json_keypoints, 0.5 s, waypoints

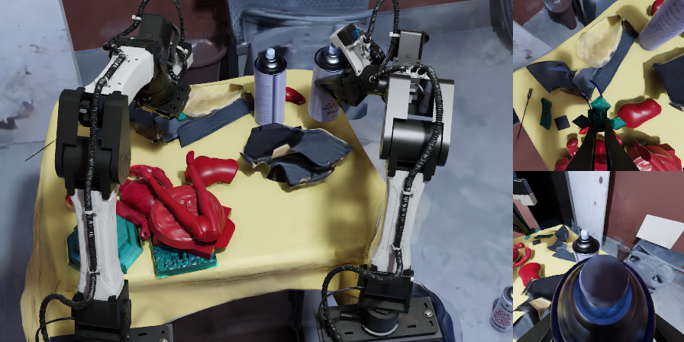R 475 -224 176, 67 64 -37, 71 -71 5, 68. L 450 101 139, 39 -16 -91, -49 -87 -6, 11. Camera -576 51 1125, 65 -8 -76, -12 -99 0
{"right": {"points": [394.0, -301.5, 219.8, 443.5, -193.1, 173.7, 505.6, -255.2, 178.1]}, "left": {"points": [403.5, 120.2, 247.6, 442.1, 87.7, 137.6, 457.5, 115.1, 139.5]}}

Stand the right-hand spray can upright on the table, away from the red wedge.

{"right": {"points": [347.3, -293.8, 244.8, 400.2, -185.4, 205.5, 459.5, -241.0, 217.9]}, "left": {"points": [440.3, 170.8, 225.3, 477.2, 149.3, 112.5, 485.5, 172.9, 113.4]}}
